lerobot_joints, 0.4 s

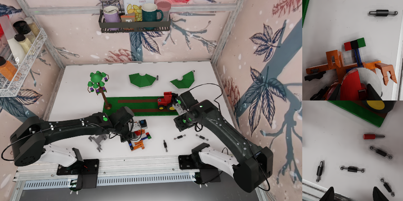R joints 27 54 46 -66 1 2, 163 -223 133, 23 12 -97, 42 -91 -1, 53. L joints -60 78 43 -26 9 19, 138 17 85, 10 -49 -87, -99 -17 -2, 35. Camera -193 -48 893, 55 -3 -83, -4 -100 0
{"right_j1.pos": 27.2, "right_j2.pos": 54.2, "right_j3.pos": 45.5, "right_j4.pos": -66.0, "right_j5.pos": 1.0, "right_j6.pos": 2.1, "right_grip.pos": 55, "left_j1.pos": -59.6, "left_j2.pos": 78.0, "left_j3.pos": 42.8, "left_j4.pos": -25.8, "left_j5.pos": 9.2, "left_j6.pos": 18.9, "left_grip.pos": 37}

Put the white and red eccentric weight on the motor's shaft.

{"right_j1.pos": 27.2, "right_j2.pos": 54.2, "right_j3.pos": 45.5, "right_j4.pos": -66.0, "right_j5.pos": 1.0, "right_j6.pos": 2.1, "right_grip.pos": 56, "left_j1.pos": -59.4, "left_j2.pos": 78.2, "left_j3.pos": 41.9, "left_j4.pos": -22.6, "left_j5.pos": 10.7, "left_j6.pos": 18.9, "left_grip.pos": 26}
